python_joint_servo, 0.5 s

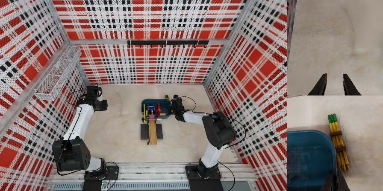R joints 21 103 53 5 12 20, 436 -173 63, 72 8 -69, -1 -99 -12, 6. L joints 5 82 72 -47 0 0, 365 328 195, 53 4 -85, 7 -100 0, 27. Camera -125 52 895, 64 0 -77, -1 -100 0
right.servo_j([0.368, 1.802, 0.933, 0.091, 0.205, 0.353])
right.gripper.move(0.006)
left.servo_j([0.081, 1.436, 1.251, -0.824, 0.004, 0.005])
left.gripper.move(0.027)

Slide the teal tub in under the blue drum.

right.servo_j([0.402, 1.716, 0.856, 0.060, 0.219, 0.366])
right.gripper.move(0.000)
left.gripper.move(0.028)
